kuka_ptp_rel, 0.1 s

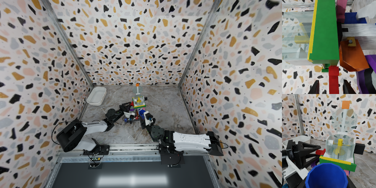R joints 79 47 28 15 53 3, 179 -72 281, 90 44 -3, 44 -90 1, 49. L joints -40 83 26 56 2 90, 309 35 217, 74 -67 0, 1 0 -100, 35. Camera -138 -48 898, 64 -2 -77, -1 -100 1

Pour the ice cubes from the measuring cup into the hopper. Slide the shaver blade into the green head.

R: GRIP(8.0)
L: PTP_REL {A1 -0.21, A2 -1.44, A3 -1.02, A4 -0.49, A5 -0.26, A6 -0.01}
L: GRIP(36.7)
